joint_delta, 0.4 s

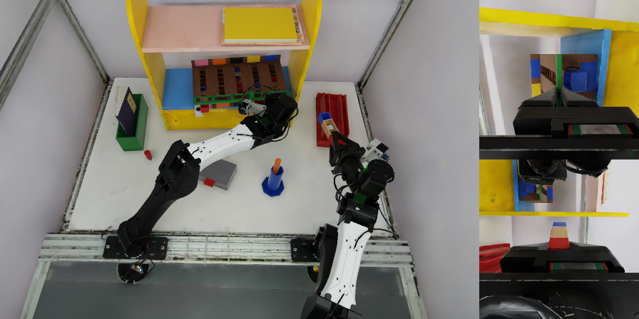R joints -22 28 29 -6 -37 87, 257 -301 294, 97 26 -5, 5 1 100, 24. L joints -54 137 124 -13 -44 -113, 465 -149 227, 95 -12 -30, -30 -3 -95, 6. Camera -198 -24 969, 49 -1 -87, 1 -100 1

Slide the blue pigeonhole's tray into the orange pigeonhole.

R500500500500500500495 L500459406582477533497
